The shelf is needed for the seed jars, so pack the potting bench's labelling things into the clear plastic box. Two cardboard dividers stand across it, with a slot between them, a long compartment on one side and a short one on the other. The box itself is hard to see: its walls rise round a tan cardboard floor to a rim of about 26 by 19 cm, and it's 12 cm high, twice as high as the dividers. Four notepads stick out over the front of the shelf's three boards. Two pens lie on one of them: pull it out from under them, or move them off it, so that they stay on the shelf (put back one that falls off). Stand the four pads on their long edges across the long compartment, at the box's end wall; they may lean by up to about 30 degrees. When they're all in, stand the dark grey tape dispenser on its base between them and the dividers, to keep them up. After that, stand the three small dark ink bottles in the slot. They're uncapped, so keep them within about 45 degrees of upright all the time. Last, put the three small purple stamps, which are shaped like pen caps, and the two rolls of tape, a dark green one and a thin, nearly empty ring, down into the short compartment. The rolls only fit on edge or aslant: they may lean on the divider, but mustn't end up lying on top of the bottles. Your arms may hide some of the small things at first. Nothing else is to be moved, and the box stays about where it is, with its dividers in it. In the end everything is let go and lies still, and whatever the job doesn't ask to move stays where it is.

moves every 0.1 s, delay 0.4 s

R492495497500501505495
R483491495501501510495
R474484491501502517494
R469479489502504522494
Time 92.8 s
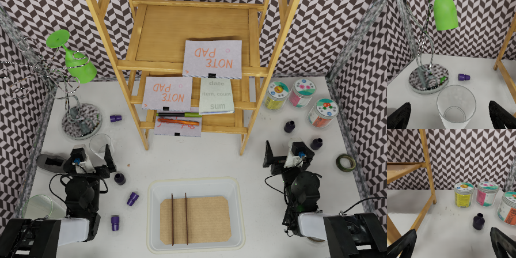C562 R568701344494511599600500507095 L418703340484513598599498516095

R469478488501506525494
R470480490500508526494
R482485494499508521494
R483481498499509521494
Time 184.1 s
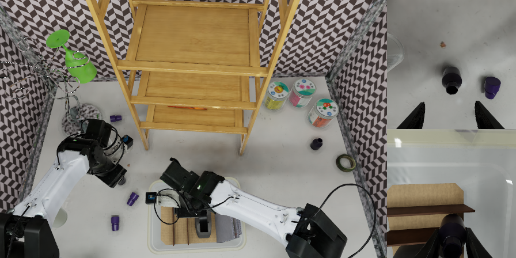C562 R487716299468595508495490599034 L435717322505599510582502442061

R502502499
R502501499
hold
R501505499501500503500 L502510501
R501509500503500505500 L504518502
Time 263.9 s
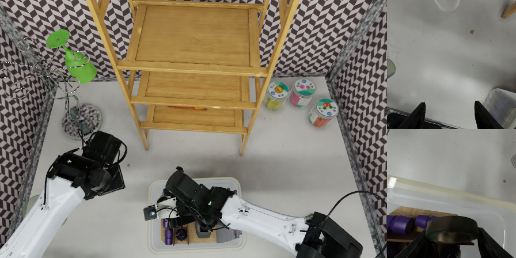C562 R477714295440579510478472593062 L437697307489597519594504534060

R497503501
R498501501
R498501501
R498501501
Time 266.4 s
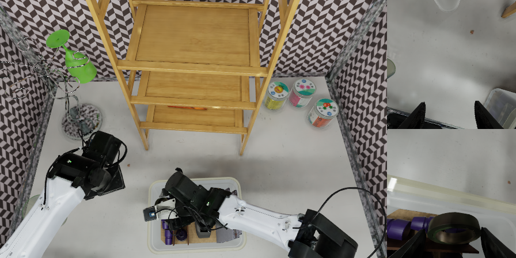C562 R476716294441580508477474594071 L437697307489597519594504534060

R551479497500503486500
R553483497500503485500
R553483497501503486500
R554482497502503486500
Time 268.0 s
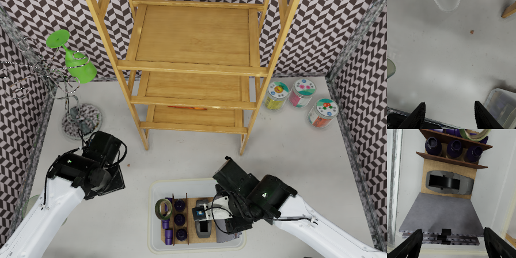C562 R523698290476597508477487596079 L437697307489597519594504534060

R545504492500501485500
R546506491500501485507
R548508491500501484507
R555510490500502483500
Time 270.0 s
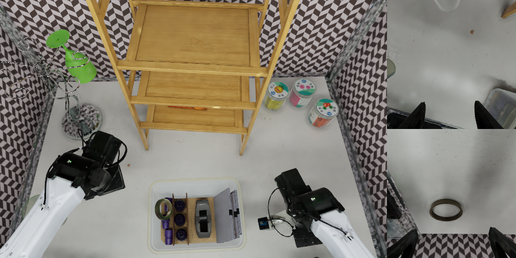C562 R579715284531595505488499599091 L437697307489597519594504534060

R520504498500499491500
R518502498500499492500
R516501498500499493500
R516501497500499493500
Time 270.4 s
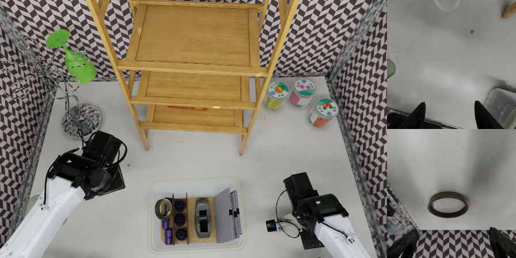C562 R585718284537593506488499599091 L437697307489597519594504534060

R515501496500499493500
R515501496500499493500
R512498496500499493500
R510497497499499494500
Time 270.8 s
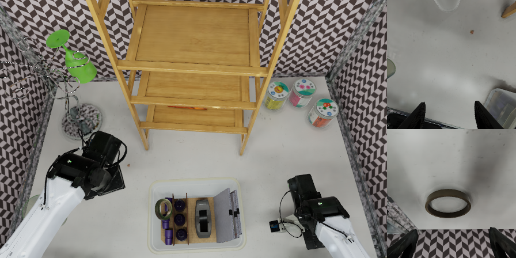C562 R588720285540591506489498599091 L437697307489597519594504534060

R509495496499499494500
R508496495499499495500
R508496495498500495500
R508496495498500495500
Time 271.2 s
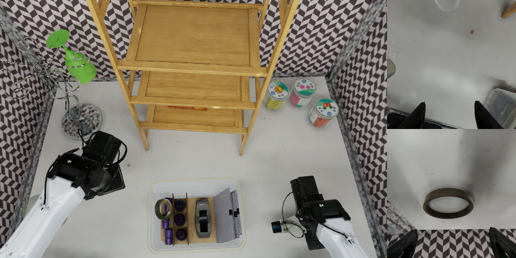C562 R590722285542591507488497599091 L437697307489597519594504534060

R507496495498500496500
R505497495498500497500
R503498496
R501499497
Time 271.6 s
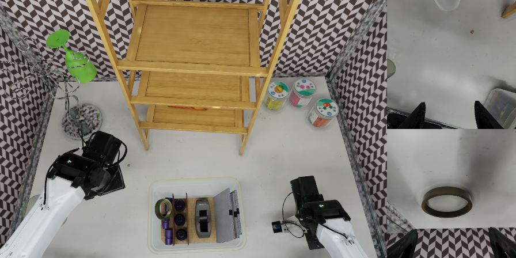C562 R591721285543590508488497599091 L437697307489597519594504534060

hold
hold
hold
hold
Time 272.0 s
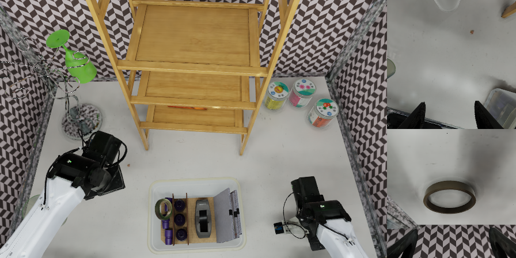C562 R592721284546589507488499599091 L437697307489597519594504534060

hold
R501510500
R503518500
R503519500
R502518503
R501515507503499501500
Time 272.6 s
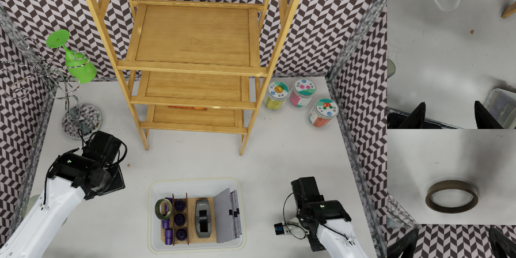C562 R592721284546589506488500599091 L437697307489597519594504534060

R501516506
R501514506
R500512507
R500511506
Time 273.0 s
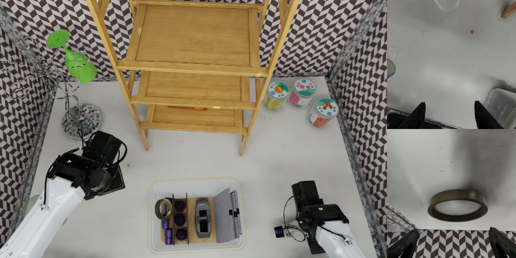C562 R594726282546589505488501599091 L437697307489597519594504534060

R500511506
R500512504
R500510504
R499507504501500501495
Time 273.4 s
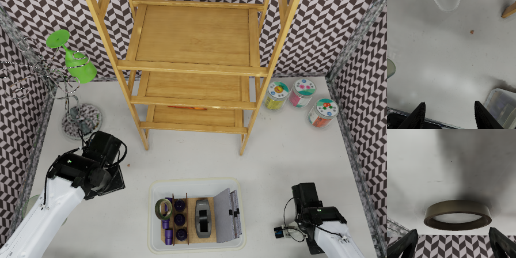C562 R594730282546589506488500599091 L437697307489597519594504534060

R499504505501500501495
R498503504501500501494
R498502503501500501494
R498502503501500501494
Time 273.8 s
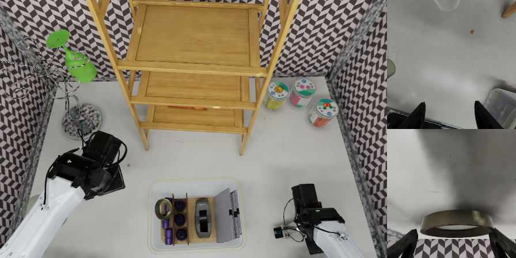C562 R595732283546588506488500599090 L437697307489597519594504534060

R499502502501500501494
R499502502501500501494
R499501501501500501494
R499501500501500501494
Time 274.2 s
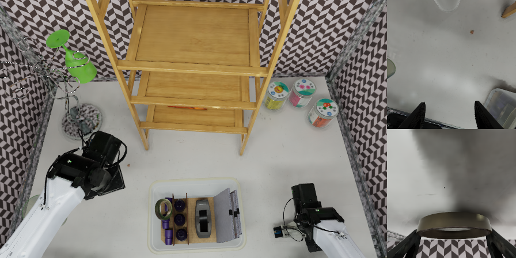C562 R595732283546588506488500599081 L437697307489597519594504534060

R499501500500500501495
R499501500500500501507
hold
hold
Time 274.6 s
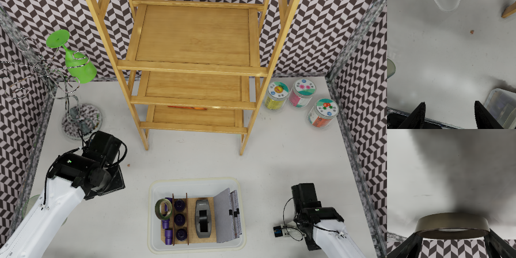C562 R595733283546588506488499599078 L437697307489597519594504534060

hold
hold
R498490500
R496479500
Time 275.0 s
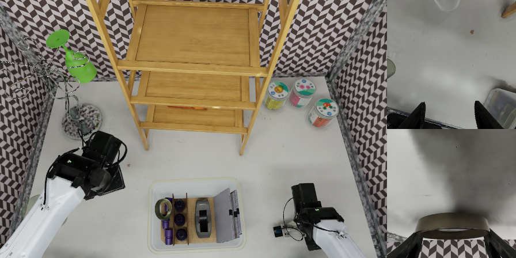C562 R595733283546588506488499599078 L437697307489597519594504534060

R484468499499501504500
R475460500498503507500
R461459496495506511500
R455460489492509514500
R448461484489511516500
R445461482488512517500
R441461481488513518500
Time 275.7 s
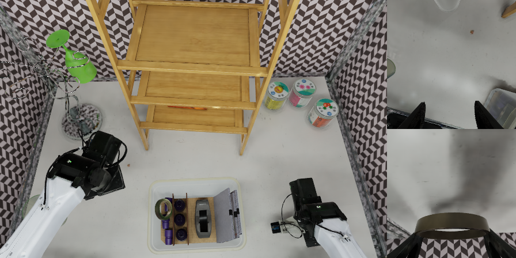C562 R587723287539592509487496599078 L437697307489597519594504534060

R440461481487514519500
R446465481488514517500
R452469482488513515500
R457473483489512513500
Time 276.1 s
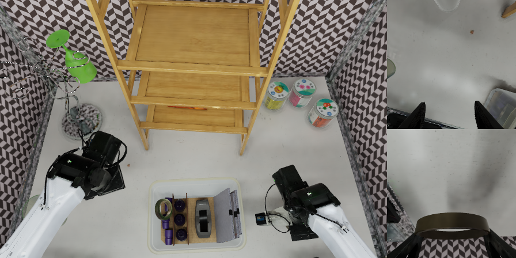C562 R570711287522597502492500600078 L437697307489597519594504534060

R469479486491509509500
R468480488492508509500
R465479490492508510500
R458476492493508512500
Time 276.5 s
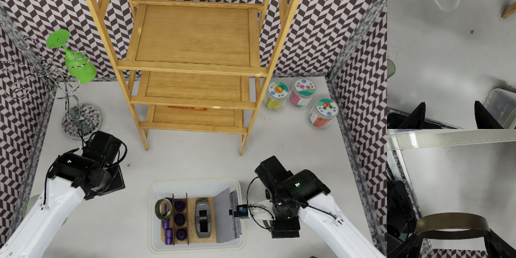C562 R553702285504600493501507600078 L437697307489597519594504534060

R467480493494507510500
R466482492494507510500
R463482492493507511500
R454481494493507513500
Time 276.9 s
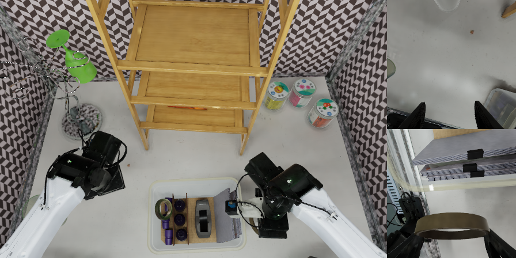C562 R543697284493599488505512599078 L437697307489597519594504534060

R464484496494506511500
R462488497495506512500
R458492497494507513500
R449492498494507515500
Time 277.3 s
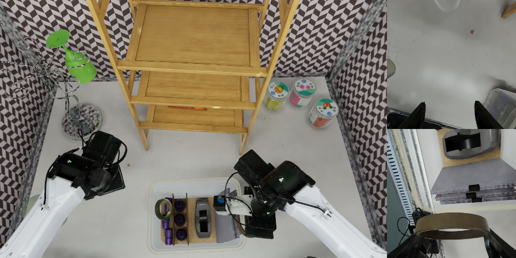C562 R532694282483597483509518598078 L437697307489597519594504534060

R444495500494507516500
R443496501495508517500
R442496502495508517500
R442499501494508517500
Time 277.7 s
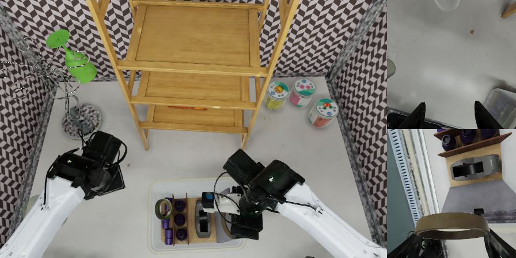C562 R524693281474594480511524596078 L437697307489597519594504534060

R443504500493507517500
R445507499493507516500
R445508499493507517500
R447506500494506516500
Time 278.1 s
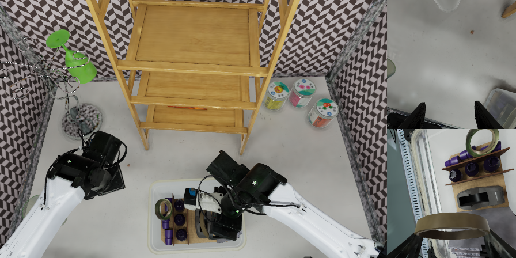C562 R509694281460589477513530594078 L437697307489597519594504534060

R452505500495505515500
R460501501496504513500
R467501500497503511500
R472501500498503510500
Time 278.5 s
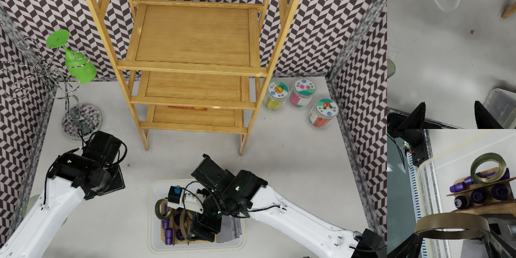C562 R494699280446580474515539591078 L437697307489597519594504534060

R475502499498502508500
R478502498498501507500
R480501498498501506500
R482501497498500506500
